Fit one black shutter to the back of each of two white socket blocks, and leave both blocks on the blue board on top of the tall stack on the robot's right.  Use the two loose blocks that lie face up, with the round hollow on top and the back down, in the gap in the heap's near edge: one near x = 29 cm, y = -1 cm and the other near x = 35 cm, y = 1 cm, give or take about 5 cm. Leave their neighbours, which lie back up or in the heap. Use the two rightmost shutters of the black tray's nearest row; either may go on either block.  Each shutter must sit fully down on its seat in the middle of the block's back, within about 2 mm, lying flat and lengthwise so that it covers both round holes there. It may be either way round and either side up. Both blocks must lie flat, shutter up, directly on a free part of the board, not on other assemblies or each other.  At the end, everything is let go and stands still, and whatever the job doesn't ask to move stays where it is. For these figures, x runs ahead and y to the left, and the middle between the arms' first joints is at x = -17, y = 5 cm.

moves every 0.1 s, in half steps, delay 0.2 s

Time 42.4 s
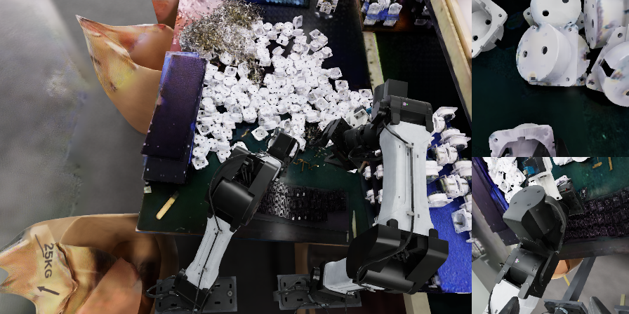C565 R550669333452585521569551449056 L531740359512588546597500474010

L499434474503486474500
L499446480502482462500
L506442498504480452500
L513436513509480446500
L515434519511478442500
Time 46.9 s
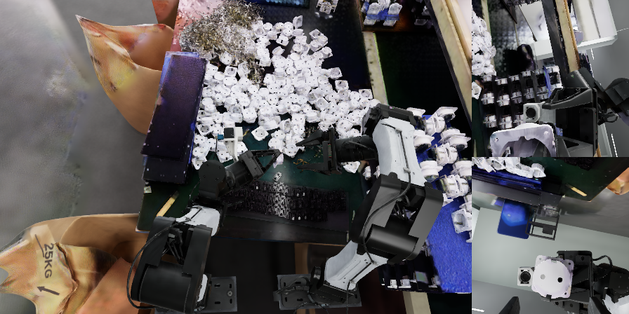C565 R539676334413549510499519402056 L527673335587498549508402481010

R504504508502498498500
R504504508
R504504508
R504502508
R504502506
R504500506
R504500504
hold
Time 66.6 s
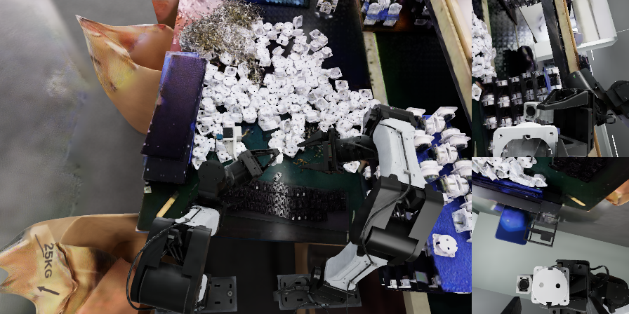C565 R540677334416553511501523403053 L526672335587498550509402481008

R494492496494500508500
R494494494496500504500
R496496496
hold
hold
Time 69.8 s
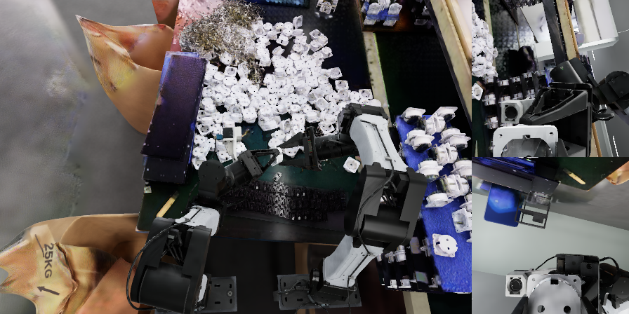C565 R527678335409541502508521403041 L526673335587499550509402482008

hold
hold
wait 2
L500498500500500500515
L500498500500500500515
L500500500500500500509
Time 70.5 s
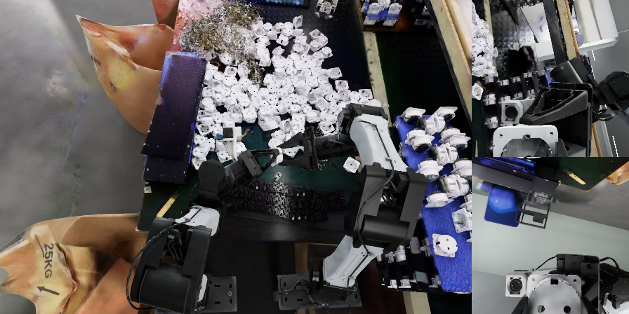C565 R527679335409542502508521403041 L526673335587499550509402482010

hold
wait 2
L478496497
L456492494
R518504501 L432488499500498502500
R534506504 L420486504500494504500
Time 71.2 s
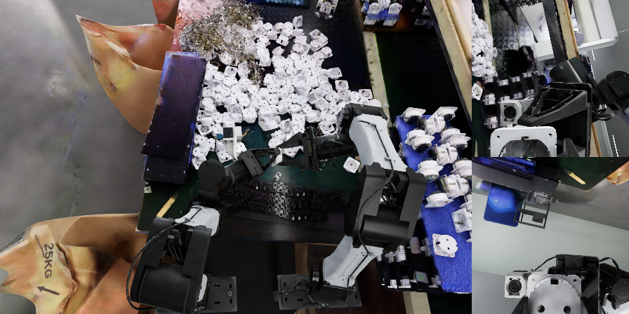C565 R527679335409541502508522403041 L525672336587499550509402481022

R540508504 L430494504498496506500
R545518490493494488500 L445498525499488516500
R542526470489488475500 L456498548501480524500
R530524467489488475500 L470500541501482522500
R530526457486486467500 L462508544499476526500
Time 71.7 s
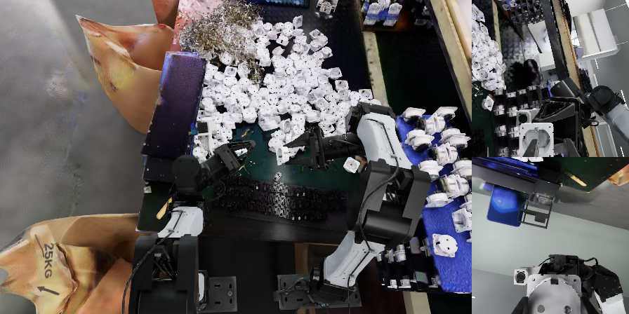C565 R531679336409541503506522403041 L512669339583499556513403481022

R531524447484486457500 L451518550496468532500
R537524438483486449500 L439510555498464540500
R541524432481486445500 L433506553498464546500
R547528432479490443500 L430510538493466550500
R551532433477490441500 L428520528489468552500
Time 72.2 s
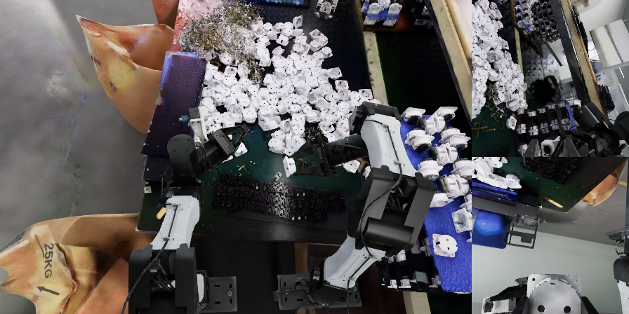C565 R537682329420559494517514402041 L505666350573511568533408480022

R555530435477492439500 L427524512485470555500
R559526437479494439500 L428524502483474555500
R565522439481496437500 L428520488483478557500
R569518441481498437500 L429520478481480557500
R573512446483500437500 L430520464477484559500
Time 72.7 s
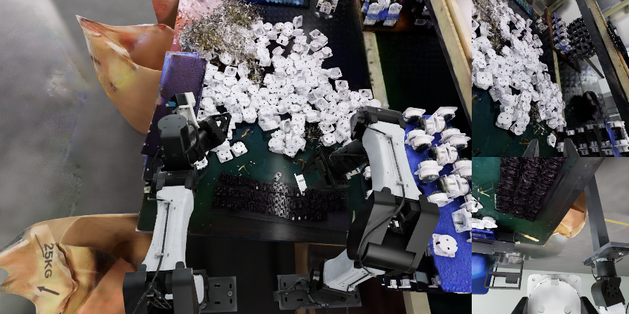C565 R544685318443581486523500403041 L494664356553531579562422489022

R577510448485502437500 L430516456475488559500
R579506448487504435500 L431514444473490559500
R581502450489504435500 L433514435471494557500
R582496454491504433500 L438516423469496557500
R584492458491506433500 L438512417467500554500
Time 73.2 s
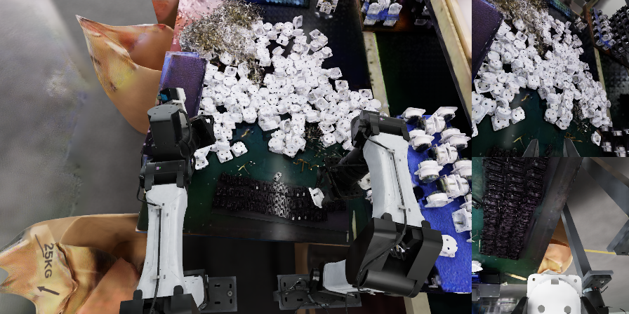C565 R554686310471594483520488403041 L483662352533552579585447500022

R586486460493508434500 L441510409465502554500
R588482460495510434500 L443506403463504554500
R588476460497510434500 L449508397461506550500
R588472462499510432500 L451508393462508546500
R588466466501510432500 L459510404466508538500
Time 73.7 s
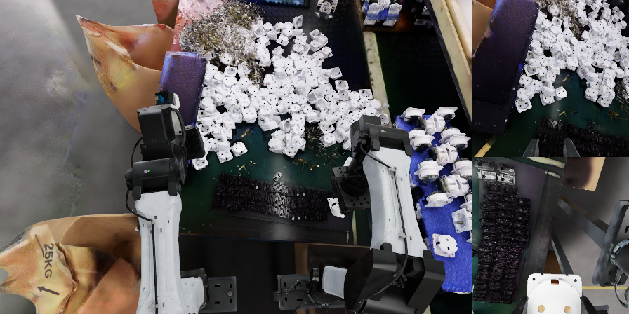C565 R564684304500599483511484402041 L474660341515569571596474505022

R586462466501512432500 L466510414468506532500
R586456468503512432500 L479512439477504521500
R586452470505512432500 L484510457483502513500
R592450463507514436500 L489510471488500507500
R598450457509514440500 L491506480492498506500
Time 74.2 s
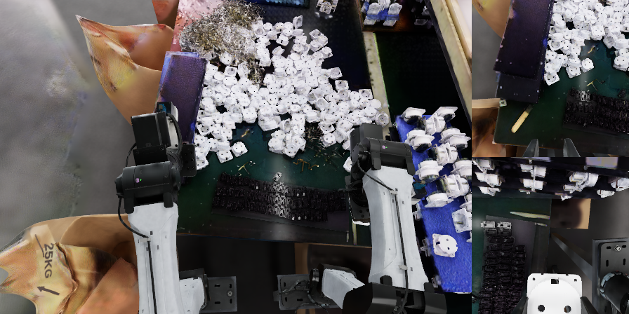C565 R577679297533594487499487401041 L468659328502581559600497502022

R588456462509514448500 L491502484494498504500
R588466458506510458500 L493502486
R588474456504506468500 L495502488
R595478447501504474500 L496502492
R574478468499498478500 L498500496
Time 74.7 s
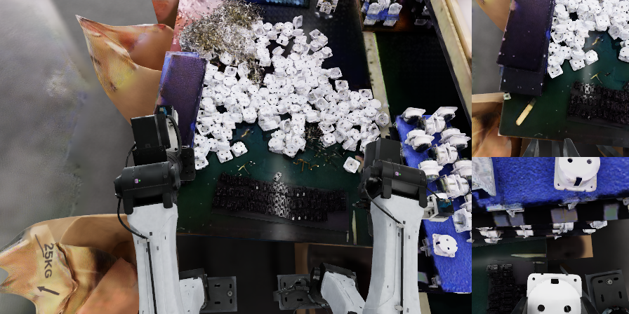C565 R589674288552585489486496401041 L467660326500583556600499501022

R568480469497492480500
R568484465495488484500
R579486448497490484500
R562482467497488486500
R559488481497484490500
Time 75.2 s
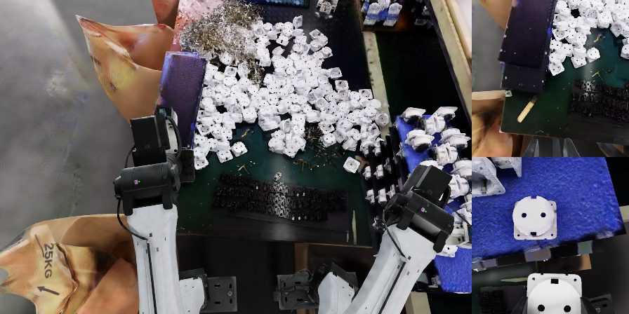C565 R600673276556582488480499402041 L467660325499584555600500502022

R559492487496484494500
R561498477498490496500
R557496481498490496500
R551494489498488494500
R546492492496490494500
